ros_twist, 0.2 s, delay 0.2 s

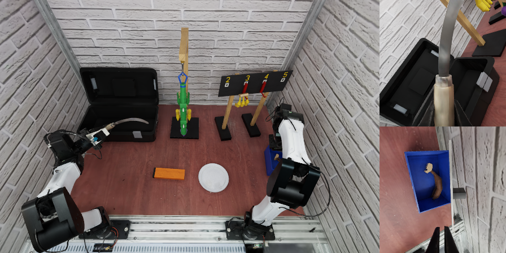R 293 -472 191, 0 -44 -90, -20 -88 43, 8. L 360 322 248, 83 -55 -12, -45 -51 -73, 22. Camera -140 -39 904, 62 -1 -79, 0 -100 1

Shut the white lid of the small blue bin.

right_twist: {linear: {x: -0.013, y: -0.097, z: -0.079}, angular: {x: 0.25, y: -0.02, z: -0.01}}
right_gripper: {position: 0.000}
left_twist: {linear: {x: 0.000, y: 0.000, z: 0.000}, angular: {x: 0.00, y: 0.00, z: 0.00}}
left_gripper: {position: 0.000}
